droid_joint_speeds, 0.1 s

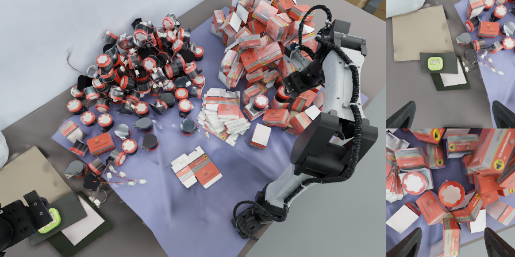R joints -52 101 98 -71 -4 -45, 250 -523 190, 23 -16 -96, -12 -98 14, 77. L joints 13 77 97 -83 5 12, 278 279 299, 46 1 -89, 0 -100 -2, 94. Camera 54 0 800, 37 -23 -90, -53 -85 0

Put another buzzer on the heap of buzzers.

[0.01, 0.04, 0.02, 0.00, 0.01, -0.09, 0.19, 0.00, 0.00, 0.00, 0.00, 0.00, 0.00, 0.00]
